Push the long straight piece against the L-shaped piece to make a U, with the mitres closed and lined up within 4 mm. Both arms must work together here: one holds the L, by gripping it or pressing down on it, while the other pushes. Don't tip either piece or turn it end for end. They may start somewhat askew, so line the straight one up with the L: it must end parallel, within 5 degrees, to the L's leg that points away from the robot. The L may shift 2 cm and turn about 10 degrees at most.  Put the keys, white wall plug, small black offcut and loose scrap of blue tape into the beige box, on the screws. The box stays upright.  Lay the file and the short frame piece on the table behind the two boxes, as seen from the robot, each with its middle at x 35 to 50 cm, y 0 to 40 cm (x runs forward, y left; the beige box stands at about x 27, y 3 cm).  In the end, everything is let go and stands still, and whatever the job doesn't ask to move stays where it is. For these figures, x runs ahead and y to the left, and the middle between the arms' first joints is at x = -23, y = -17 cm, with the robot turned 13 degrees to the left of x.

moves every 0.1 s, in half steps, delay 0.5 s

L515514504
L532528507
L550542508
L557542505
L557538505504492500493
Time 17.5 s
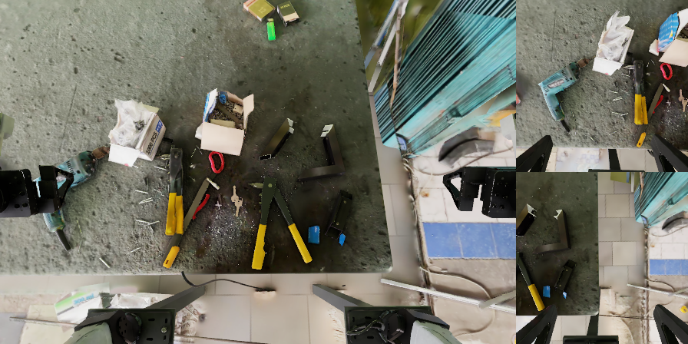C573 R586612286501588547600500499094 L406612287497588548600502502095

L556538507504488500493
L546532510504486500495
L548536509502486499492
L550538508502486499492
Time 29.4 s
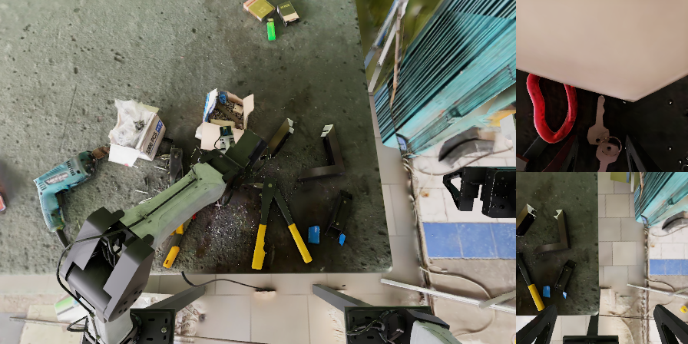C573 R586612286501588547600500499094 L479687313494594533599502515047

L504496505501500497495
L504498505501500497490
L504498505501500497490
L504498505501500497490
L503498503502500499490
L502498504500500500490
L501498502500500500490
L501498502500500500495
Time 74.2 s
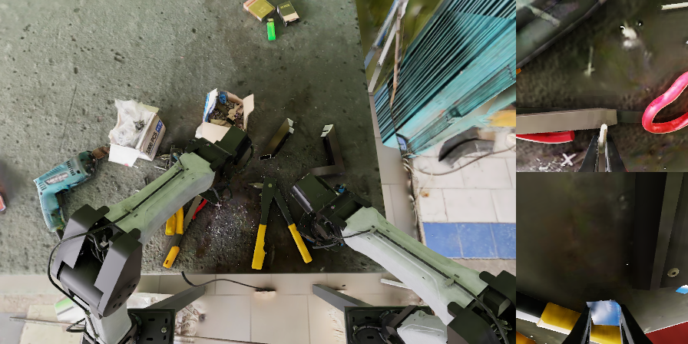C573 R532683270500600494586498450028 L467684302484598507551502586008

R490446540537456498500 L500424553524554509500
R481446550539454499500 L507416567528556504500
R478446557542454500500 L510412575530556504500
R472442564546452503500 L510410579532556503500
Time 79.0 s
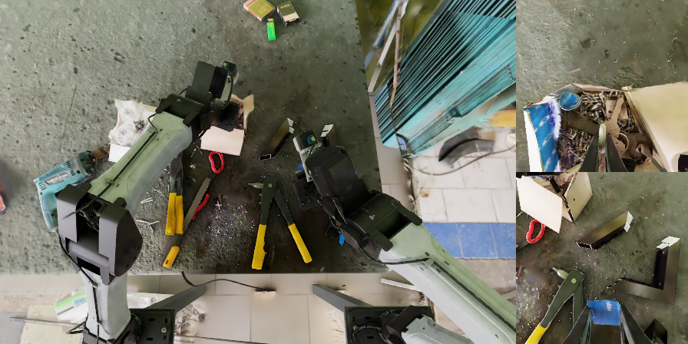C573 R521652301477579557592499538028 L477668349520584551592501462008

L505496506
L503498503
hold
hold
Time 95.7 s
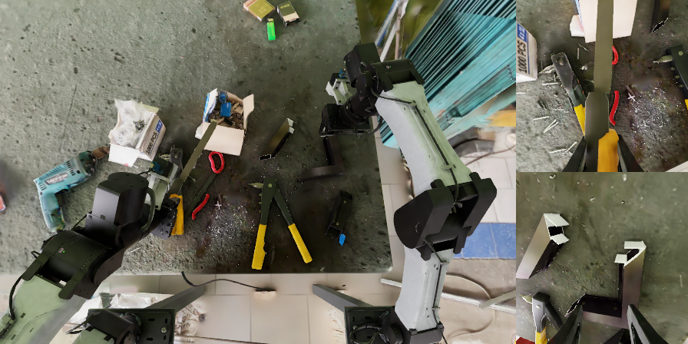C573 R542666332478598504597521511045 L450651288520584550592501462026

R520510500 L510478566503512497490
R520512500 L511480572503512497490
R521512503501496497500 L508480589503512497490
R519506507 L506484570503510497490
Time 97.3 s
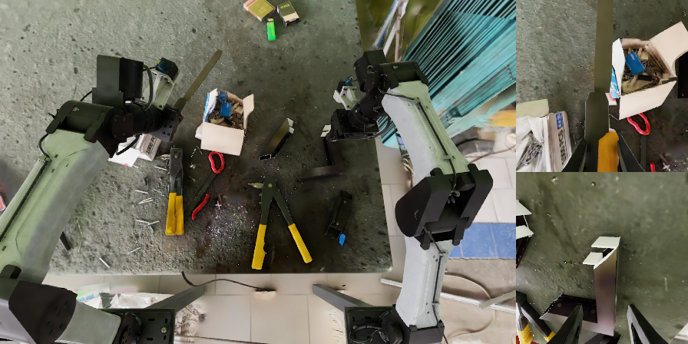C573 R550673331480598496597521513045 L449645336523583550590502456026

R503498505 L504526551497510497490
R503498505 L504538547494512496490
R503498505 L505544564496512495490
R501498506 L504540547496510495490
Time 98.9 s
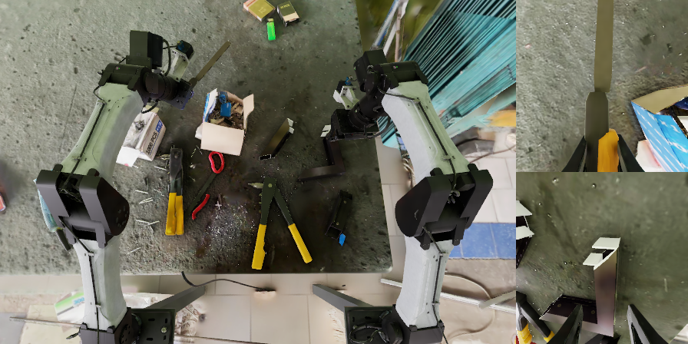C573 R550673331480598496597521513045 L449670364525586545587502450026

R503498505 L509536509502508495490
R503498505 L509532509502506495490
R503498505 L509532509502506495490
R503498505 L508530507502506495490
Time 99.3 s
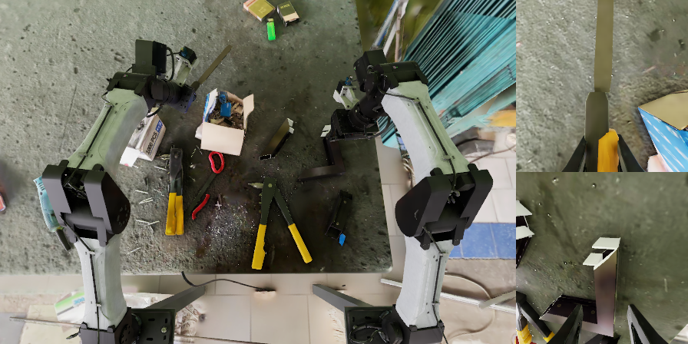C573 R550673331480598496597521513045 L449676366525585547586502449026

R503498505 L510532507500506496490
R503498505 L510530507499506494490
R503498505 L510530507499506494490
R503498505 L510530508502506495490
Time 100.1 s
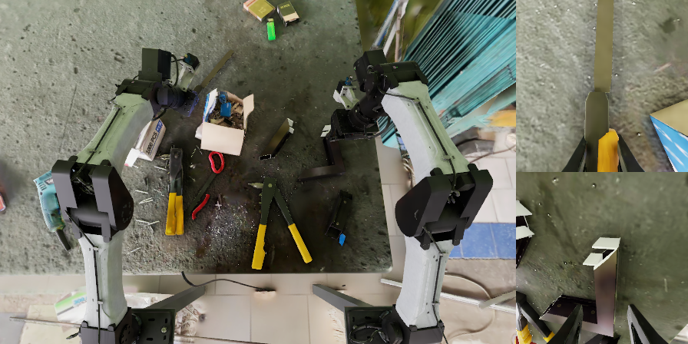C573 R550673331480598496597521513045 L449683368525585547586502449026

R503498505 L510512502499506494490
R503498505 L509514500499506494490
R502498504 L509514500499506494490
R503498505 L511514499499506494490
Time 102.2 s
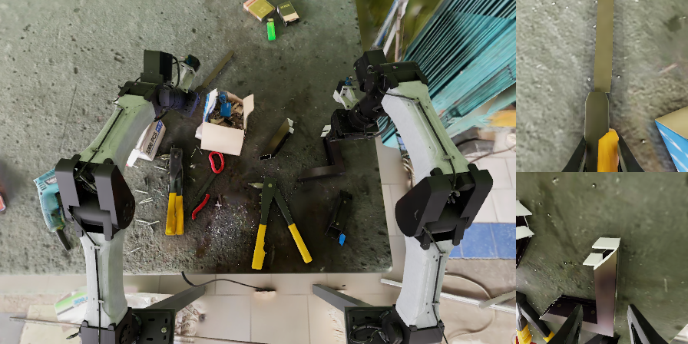C573 R550673331480598496597521513045 L449684369526584548586503449026

R503498505 L505502502
R503498505 L505502502
R503498505 L505502502
R503498505 L504500500
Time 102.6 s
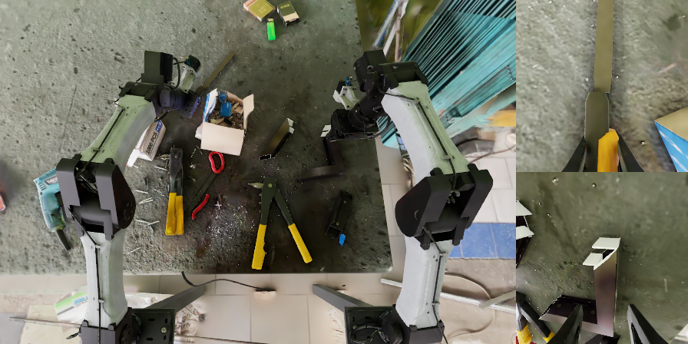C573 R550673331480598496597521513045 L450685369527584547586502448026

R503498505 L504500500
R503498505 L504500500501504497516
R503498505 L504500500501504497516
R502498504 L504500500501504497515
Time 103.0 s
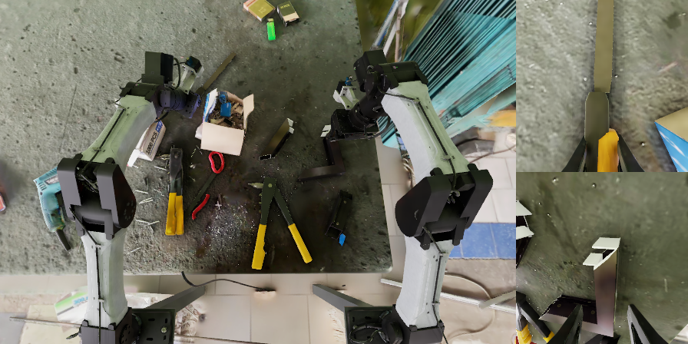C573 R550673331480598496597521513045 L450686368527584547585502448026

R502498504 L504502498
R502498504 L503504497
R502498504 L503504497
R502498504 L498482492
R503498503 L496462486
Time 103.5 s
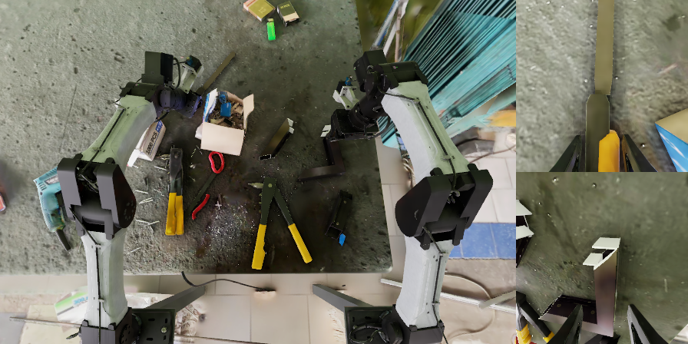C573 R550673331480598496597521513045 L450686369527583548585502448040

R503498503 L492434482
R502498504 L490406478
R502498504 L491378480
R503498503 L492358484507502497500
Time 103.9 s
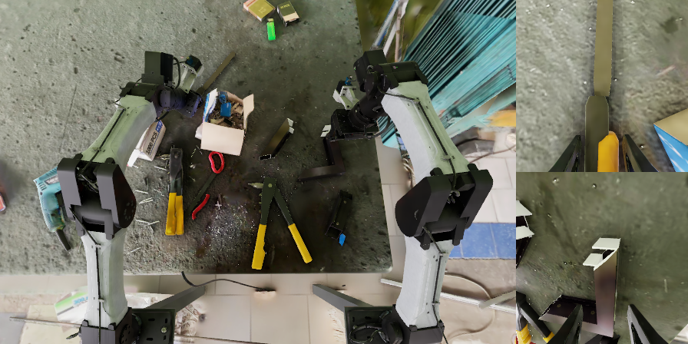C573 R550673331480598496597521513045 L450685369528583548585502448041

R503498503 L497344484509504496500
R502498504 L498340477506504495500
R502498504 L519350465505504496500
R502498504 L538364449
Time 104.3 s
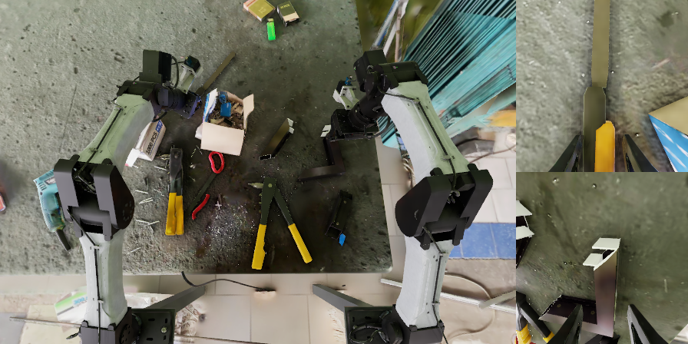C573 R550673331480598496597521513045 L449683367528585545585500447041

R503498503 L560400435498504496500
R503498503 L579426433498504496500
R503498503 L586448429498502496500
R502498504 L556462454
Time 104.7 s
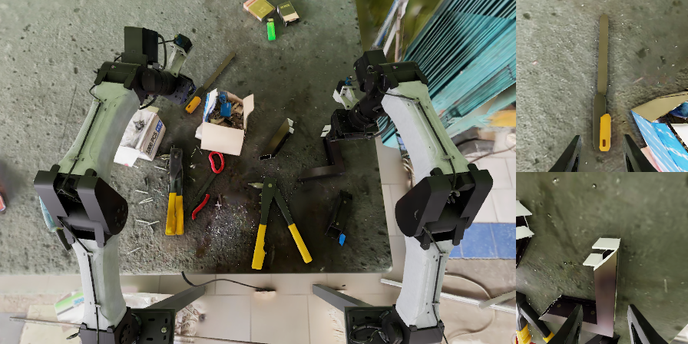C573 R550673331480598496597521513045 L449662367529581550585502447041

R502498504 L549470464503496497500
R502498504 L551472468507494497500
R503498503 L562474458507494497500
R503498505 L555464470509496496500
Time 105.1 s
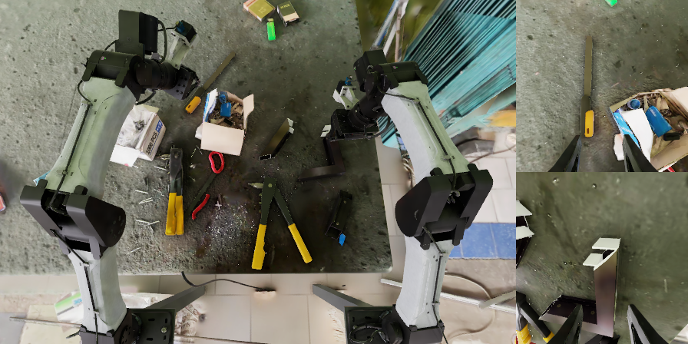C573 R550673331480598496597521513045 L458649360532581550583501444041

R503498505 L563458473511496495500
R502498504 L562462472511496495500
R503498505 L564470462509494496500
R503498505 L548470469508494498500
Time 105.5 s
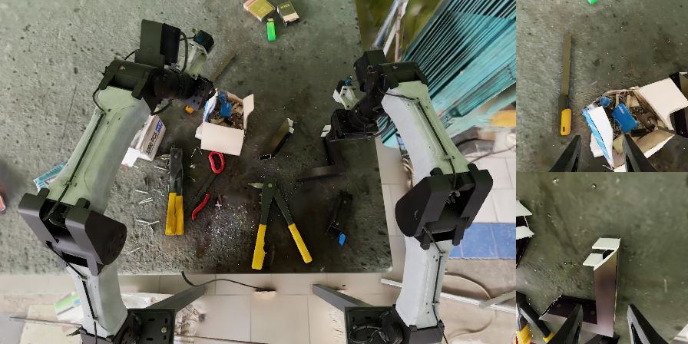C573 R550673331480598496597521513045 L467649353533582548583499444041

R503498505 L555468470509494496500
R503498505 L558470469511494495500
R503498505 L564474462509494496500
R502498504 L547472472509494496500
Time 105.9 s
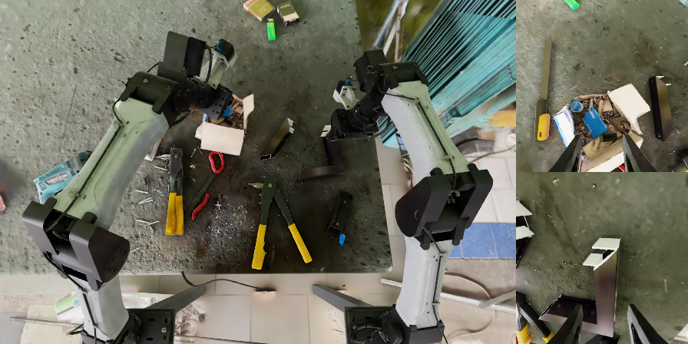C573 R550673331480598496597521513045 L478648347535580549582499443041

R502498504 L554478473511494495500
R502498504 L553486471511494495500
L559494466511494495500
L545486477509494496500
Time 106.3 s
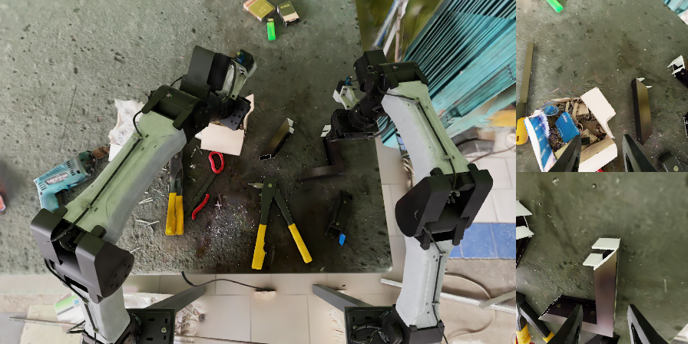C573 R550673331480598496597521514045 L488648342536579549582499442041

L541500483511494495500
L533516491512494492500
L523530494509492496500
L520540500509494496500
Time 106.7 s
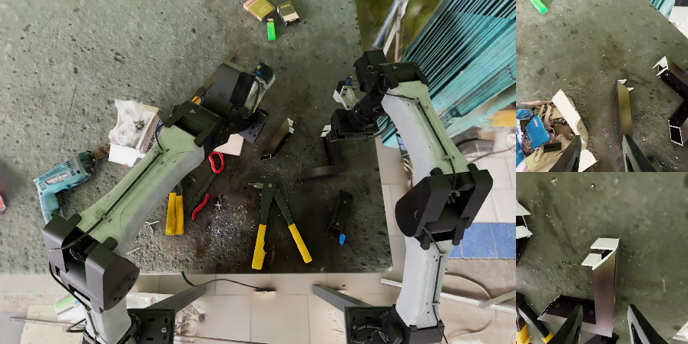C573 R550673331480598496597520514045 L498651336537578550581499442041

L519536509512496492500
L513538509511496495500
L509542511507496497505
L511538515507496497505
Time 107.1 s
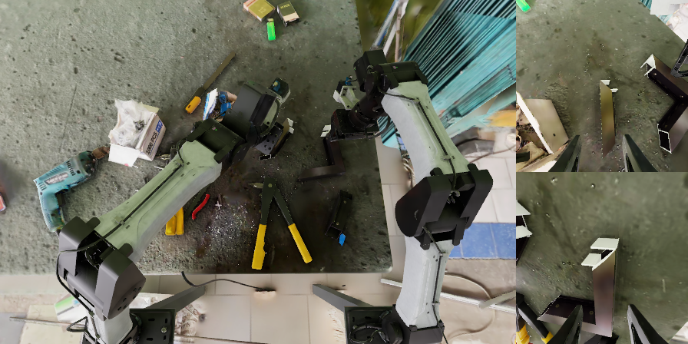C573 R550673331480598496597520514045 L505656332538577551581500441041

L509534511505496497500
L505540506
L505538506
L507536506
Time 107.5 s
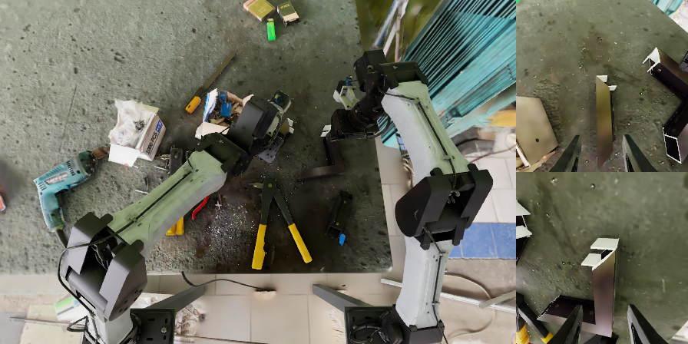C573 R550673331481598496597520514045 L507663331539575553581500442042

L504534505
L503534503
L503532503
L504534505
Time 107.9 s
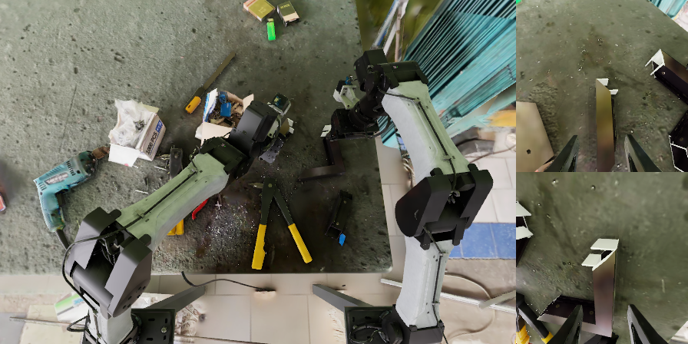C573 R550673332480598496597520514045 L508666333540573556581499442045

L504536505
L503530503
L503520503
L503512503
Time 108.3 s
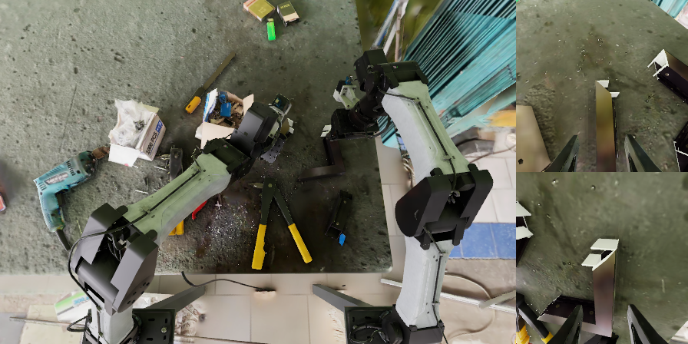C573 R550673332480598496597520514045 L508669334541572556581499442045

L503512501
L503512501
L503512501
L503512501
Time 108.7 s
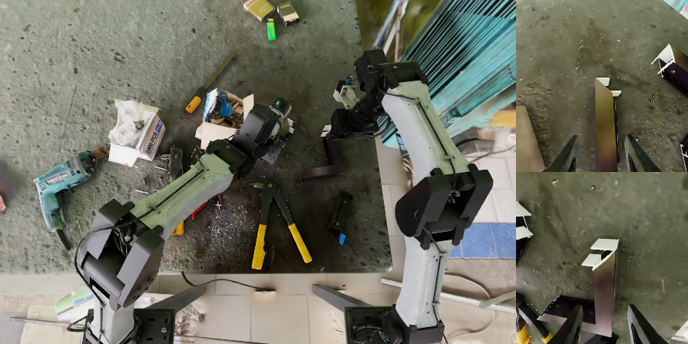C573 R550673332480598496597520514045 L509672334540573556581499442045

L503512501
L503514501
L503512501
L503512501
L503512501
L503512501
L503512501
L503510501
L503504501
L501498502
L502494504
L502494504
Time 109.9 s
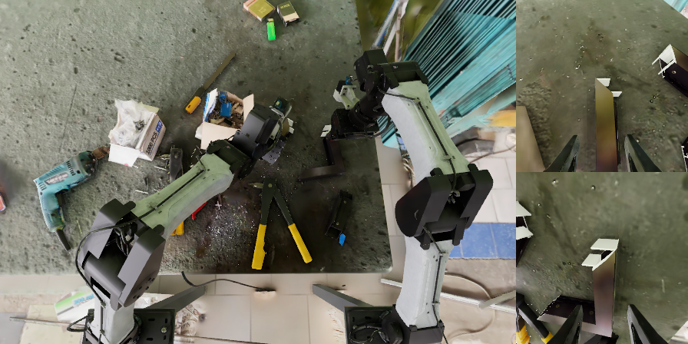C573 R550673332480598496597520514045 L509673334540573556582500442045

L502494504
L502494504
L502494504
L501494502
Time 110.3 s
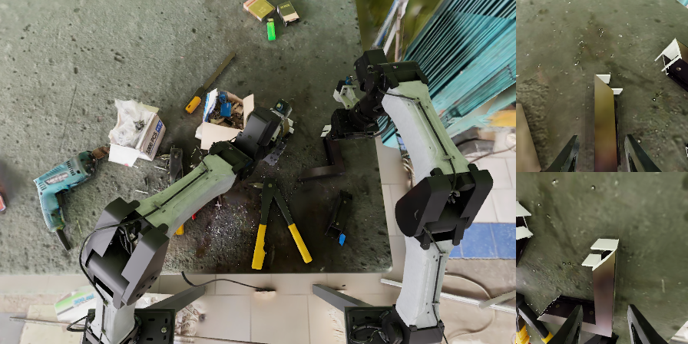C573 R550673332480598496597520514045 L509674334539573556582500443045

hold
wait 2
R496512502 L505508502
R493524503 L510518507500498500500
R493534503 L512528508
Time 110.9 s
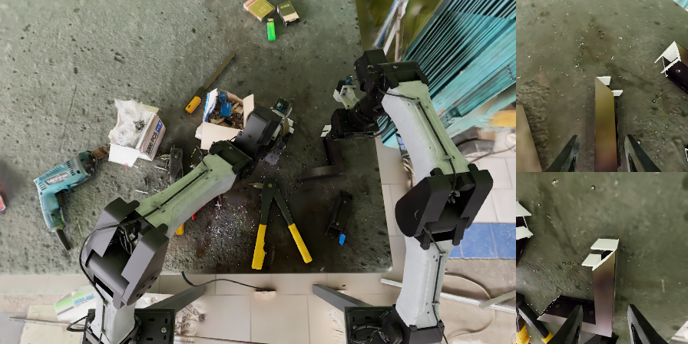C573 R550673332480598497597520514045 L509674334539573556582500443045

R493542499 L512532508
R494540492 L507522506
R493540490 L506514508
R491538491 L506508508
R491538491 L507510510
R491532491 L504510505
R492530488 L503514505
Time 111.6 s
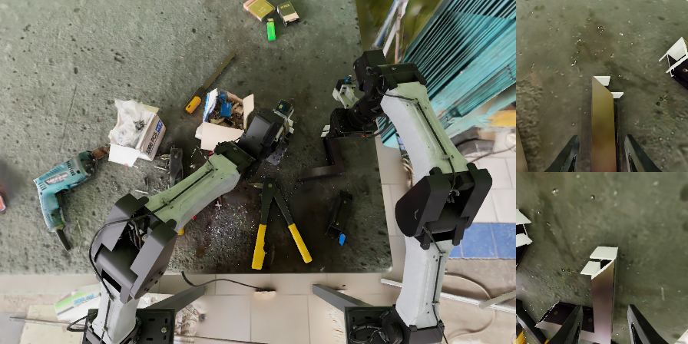C573 R550675333480598499597520515045 L511678335538574556583500444045

R491526486493500499500 L503514505
R491526486493500499500 L504516509
R491524486493500499500 L503512507
R492524484493500499500 L502508504
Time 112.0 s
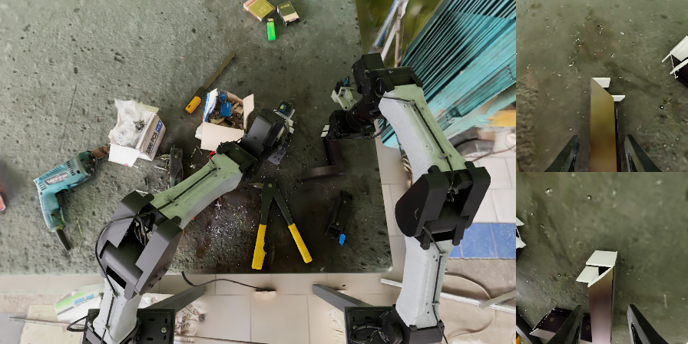C573 R550677334480598500597520515045 L511680336538573556583500444045

R492524484493500499500
R492522484493500499500
R491518486493500499500
R492516488493500499500
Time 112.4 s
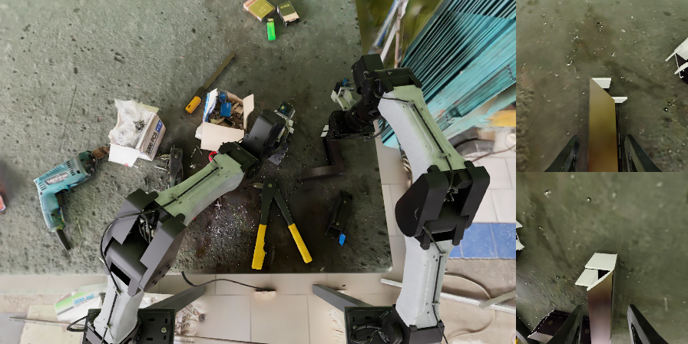C573 R550678334480598500597520515045 L512682337538573556583500444045

R492516488493500499500
R492516488495500498500
R493514490
R492516488
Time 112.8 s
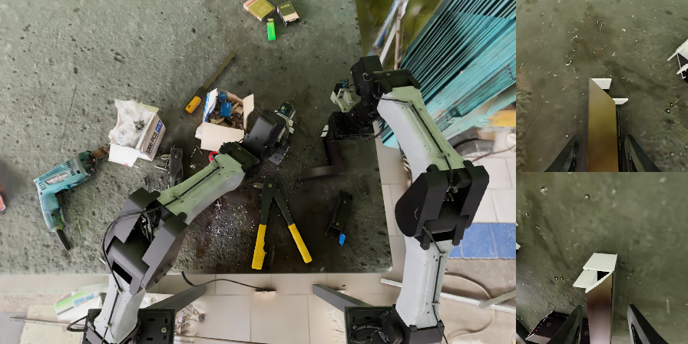C573 R550679334480598500597520515045 L512682337538573557583500444045

R492516488493500499500
R491516486494500501500
R491514486494500501500
R492516488494500501500
R490520483491500500500
R486524480491500500500
R486524480489500501500
R488524479489500501500
R489522481491500500500
R490522483491500500500
R490522483491500500500
R493516485493500499500
R498512490496502500500
R498512490
R498512490
R497512488494500501500
R497512488494502501500
R497512488494500501500
R497512488494500501500
R497512488494502501500
R498512490
R498512490
R496512491
R496512491
R496512491
R496512491
R496512491
R496512491
R496512491
R496512491
R498512490
R498512490
R496512491
R496512491
R496512491
R496512491
R496512491
R497512493
R497510493
R497510493
R497508493
R497506493
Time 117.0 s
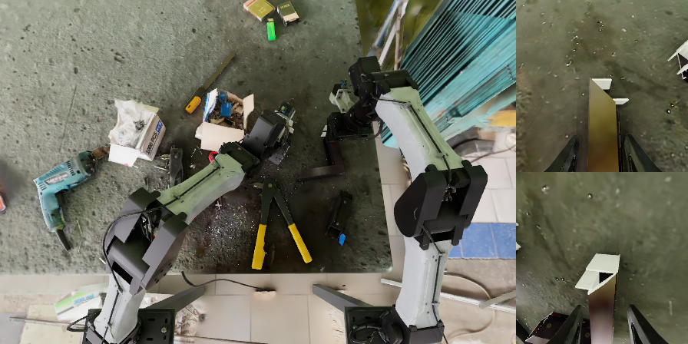C573 R549680334480598499597519515045 L512682337538573557583500444045

R497506493497500499460 L500500500500498500460
R497506493497500499460 L500500500500498500460
R497506493497500499476 L500500500500498500475
R497506493497500499477 L500500500500500500478
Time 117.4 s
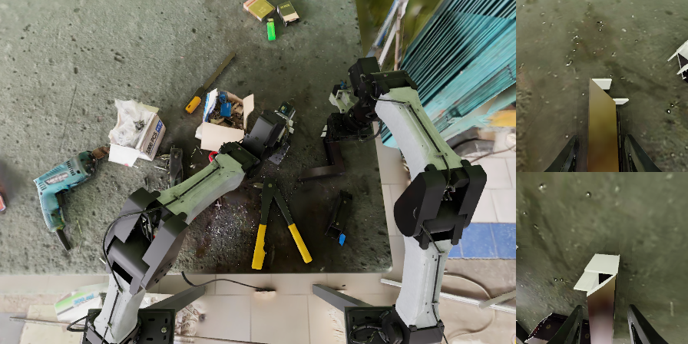C573 R549680333481598499597519515045 L512682337538573557583500444045

R497506493496500500477 L500500500500500500478
R497506493 L500500500500500500478
R497506495
R497506495
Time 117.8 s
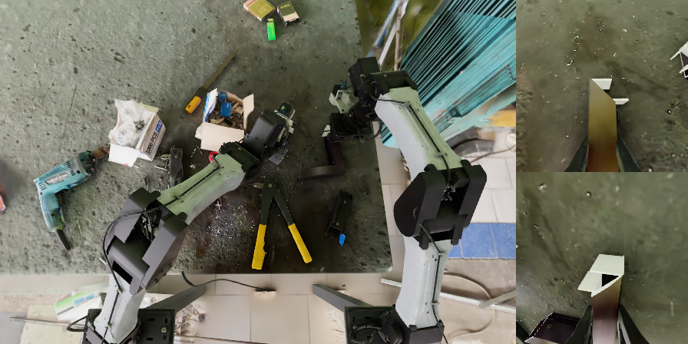C573 R549680333481598499597519515024 L512682337538573557583500444023

R497506495
R497506495
R497506495
R497506495
R497506495
R497506495
R497506495
R497506495
R497506495
R497506495
R497506495
R499502498500500500490 L504500498500494500490
R500500500 L506500495500488500490
L511500491500476500490
L516500486499468498490
L517500485499458498490
L515500484497452499490
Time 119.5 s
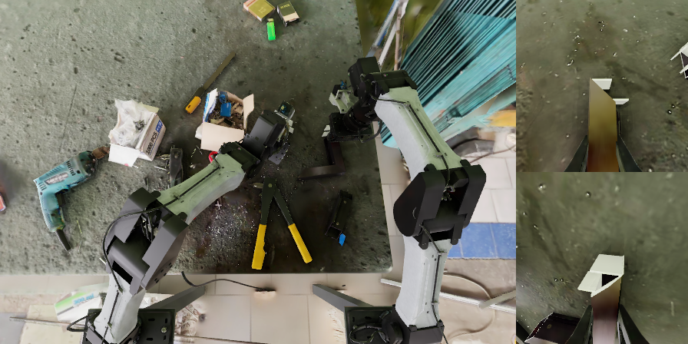C573 R549680333481598499597519514024 L512682337538573557583500445023

L509500487497446499490
L503500488497444499490
L499500487497442499490
L492500488496444502490
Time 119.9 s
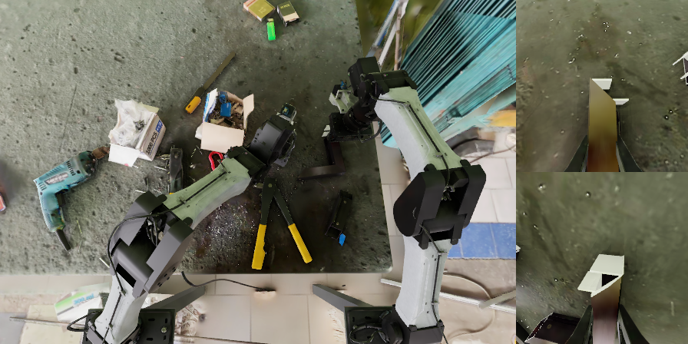C573 R549680333481598499597519514024 L514682336532572561589501454023

L487500491497456503490
L483500488497460503490
L481500487496460506490
L483500488496464506490
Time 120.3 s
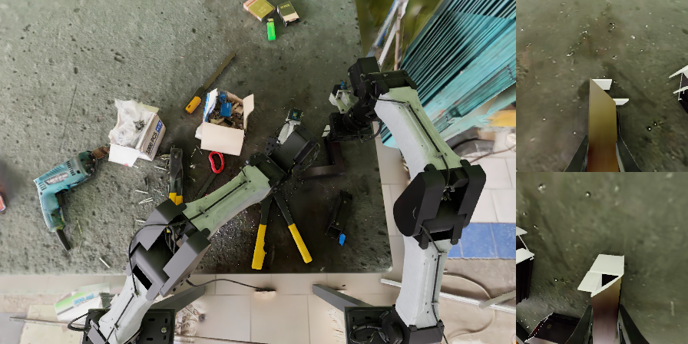C573 R549680333481598499597519514024 L519682334518572567597499474023

L483500488498468505490
L482500484497470508490
L483500486497474508490
L482502489497480508490
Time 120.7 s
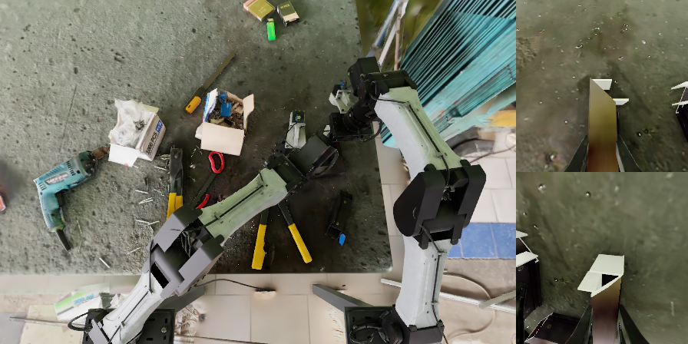C573 R549680333481598499597519514024 L521682332506572569600497494023

L477500489498486510490
L475500489498490510490
L480500494498494510490
L482500495497496508490
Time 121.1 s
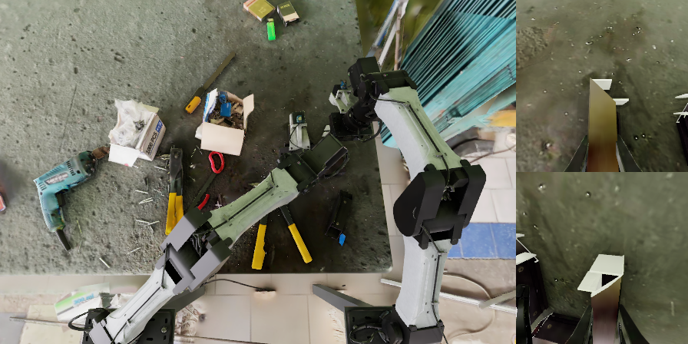C573 R549680333481598499597519514024 L523682332497572569600496509023

L485500496497496508490
L485500496499498507490
L485500496499498507490
L485500496499498507490
